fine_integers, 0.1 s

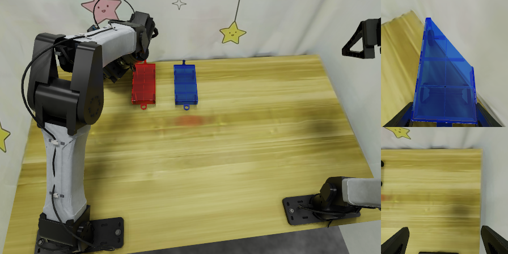R 276 -346 300, 45 3 -89, 2 -100 -3, 92. L 497 252 46, 39 59 -71, 82 -57 -2, 71. Camera -38 87 631, 44 -11 -89, -12 -99 6
27566,-34575,30017,-30256,-159,-7224,9189,49738,25248,4573,-23101,-12076,-9423,7122

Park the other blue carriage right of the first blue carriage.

27549,-34580,30017,-30256,-158,-7220,9180,47761,25244,6646,-23105,-12096,-9457,2980
